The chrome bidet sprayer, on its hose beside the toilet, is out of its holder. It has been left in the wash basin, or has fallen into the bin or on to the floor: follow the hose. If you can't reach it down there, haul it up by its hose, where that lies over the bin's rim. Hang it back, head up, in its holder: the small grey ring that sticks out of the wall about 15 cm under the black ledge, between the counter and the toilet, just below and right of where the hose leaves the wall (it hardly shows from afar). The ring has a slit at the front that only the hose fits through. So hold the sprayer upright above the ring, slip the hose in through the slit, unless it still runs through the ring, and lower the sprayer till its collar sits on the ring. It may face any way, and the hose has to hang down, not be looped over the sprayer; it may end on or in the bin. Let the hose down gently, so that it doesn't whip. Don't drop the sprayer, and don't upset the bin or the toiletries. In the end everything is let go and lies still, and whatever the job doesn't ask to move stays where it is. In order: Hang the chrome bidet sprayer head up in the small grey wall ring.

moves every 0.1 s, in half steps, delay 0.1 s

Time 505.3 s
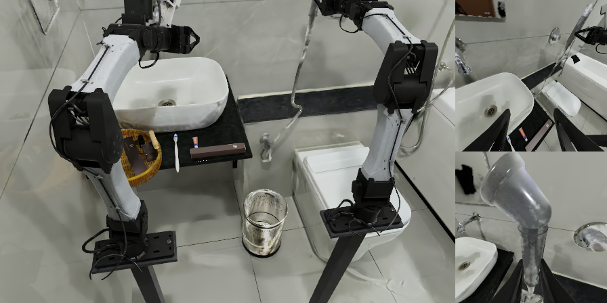C544 R570588516458514589590501543026 L471600462550540577586485452067

R567498543490524499490 L404586442448470517500
R573492543490524499490 L427576455456478515500
R572488539492524498490 L453570468464486511500
R569486536494522498490 L469566479469490508500
R549500526494516498490 L473562484471492507500
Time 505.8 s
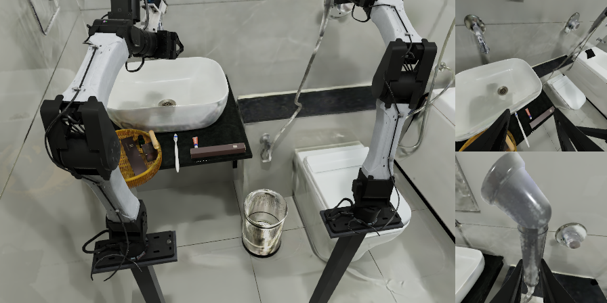C544 R583582522471516594596502530026 L461603455539552576592485464067

R539504525494514500490 L475558487474492505500
R533506524494512498490 L476556489476494506500
R534500526496512499490 L480550490478494504500
R537498523498512499490 L488544492481496503500
R533498522499512498490 L493536494483498502500
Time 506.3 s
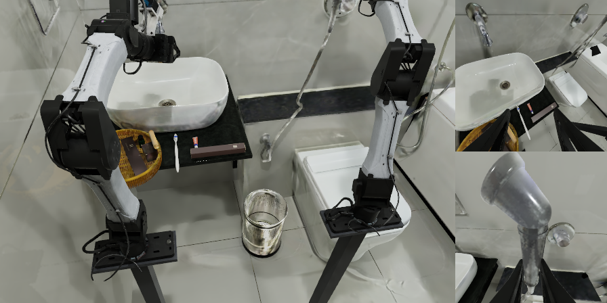C544 R590580525477518596597502523026 L458607454535557574593485468067

R530498521499510498490 L497526497489500501500
R526496520501510498490 L498514499
R526496518501510498490
R528496518501510498490
R524494517501508498490
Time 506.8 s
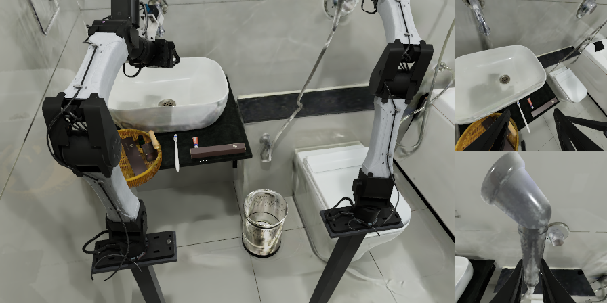C544 R593579526481519596598503519026 L457611453534562571594483469067

R520496516502506499490
R515500513503506497490
R513500512503504497490
R513500512503504497490
R513500512
